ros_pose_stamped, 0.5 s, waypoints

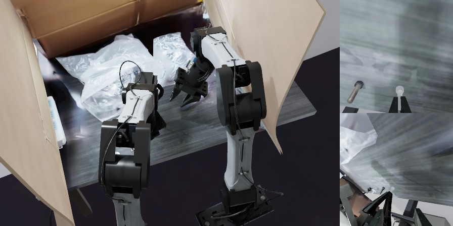R 350 -132 92, -4 56 -83, -57 -69 -44, 36. L 297 -10 33, 0 -1 -100, 14 -99 1, 5. Camera -188 130 1048, 46 -20 -86, -41 -91 0
right_pose: {position: {x: 0.3499, y: -0.1322, z: 0.0919}, orientation: {x: -0.913, y: 0.282, z: 0.104, w: 0.275}}
right_gripper: {position: 0.0363}
left_pose: {position: {x: 0.2972, y: -0.0096, z: 0.0330}, orientation: {x: 0.998, y: 0.069, z: -0.002, w: 0.003}}
left_gripper: {position: 0.0047}

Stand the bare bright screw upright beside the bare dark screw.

right_pose: {position: {x: 0.3490, y: -0.1320, z: 0.0911}, orientation: {x: -0.913, y: 0.282, z: 0.107, w: 0.275}}
left_pose: {position: {x: 0.2956, y: -0.0088, z: 0.0292}, orientation: {x: 0.998, y: 0.069, z: -0.011, w: -0.002}}
left_gripper: {position: 0.0361}
